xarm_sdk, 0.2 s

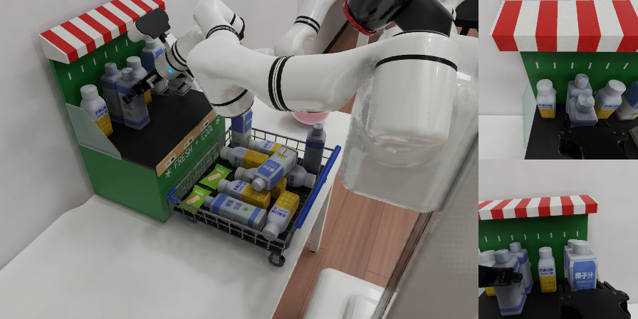R 567 -140 284, 95 0 -31, 0 -100 1, 49. L 591 23 289, 74 1 -67, 0 -100 -1, 46. Camera 6 646 783, 33 -68 -65, -90 -44 0
right.set_servo_cartesian([567.5, -139.5, 283.6, 179.0, -72.1, 1.1])
right.set_gripper_position(666)
left.set_servo_cartesian([590.6, 23.0, 289.3, -179.5, -48.1, -0.1])
left.set_gripper_position(633)

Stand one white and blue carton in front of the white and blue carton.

right.set_servo_cartesian([582.1, -140.5, 280.2, 179.8, -72.4, 0.0])
right.set_gripper_position(81)
left.set_gripper_position(28)
